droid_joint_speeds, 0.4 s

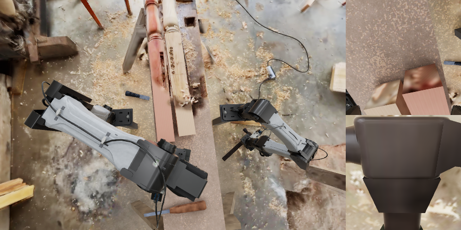R joints -131 193 80 21 0 -80, -151 -483 78, 2 3 -100, -78 -62 -3, 22. L joints -121 99 102 -90 -2 74, -159 39 722, -1 -7 -100, 25 96 -7, 82. Camera -109 23 1257, 15 -1 -99, -4 -100 0

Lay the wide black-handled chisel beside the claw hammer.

[0.23, -0.38, -0.47, 0.02, 0.01, 0.04, 1.00, 0.17, -0.17, -0.17, -0.01, 0.00, -0.20, 0.11]
